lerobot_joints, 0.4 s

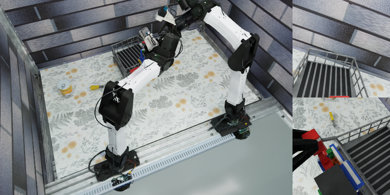R joints 18 104 118 -66 -37 -35, 384 -70 323, 27 74 -62, 92 -38 -5, 47. L joints -56 98 88 -18 -59 -42, 372 10 313, 97 10 -24, 17 -94 28, 16. Camera -344 303 955, 55 -22 -81, -38 -92 0
{"right_j1.pos": 18.5, "right_j2.pos": 104.1, "right_j3.pos": 118.3, "right_j4.pos": -65.9, "right_j5.pos": -37.2, "right_j6.pos": -35.0, "right_grip.pos": 50, "left_j1.pos": -56.2, "left_j2.pos": 97.8, "left_j3.pos": 87.7, "left_j4.pos": -18.2, "left_j5.pos": -58.6, "left_j6.pos": -42.0, "left_grip.pos": 17}

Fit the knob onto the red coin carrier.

{"right_j1.pos": 18.5, "right_j2.pos": 104.1, "right_j3.pos": 118.3, "right_j4.pos": -65.9, "right_j5.pos": -37.2, "right_j6.pos": -35.0, "right_grip.pos": 51, "left_j1.pos": -56.2, "left_j2.pos": 97.9, "left_j3.pos": 86.9, "left_j4.pos": -18.1, "left_j5.pos": -58.5, "left_j6.pos": -41.8, "left_grip.pos": 12}
